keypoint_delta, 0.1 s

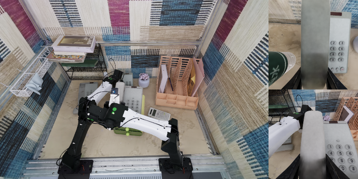R -96 580 388, 5 49 87, 100 3 -8, 52. L -138 811 718, 3 80 60, 100 -7 5, 48. Camera 896, 0 77 64, 100 1 0

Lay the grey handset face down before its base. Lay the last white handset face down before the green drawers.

R500485489544487505462483511 L492487483462506492551498501
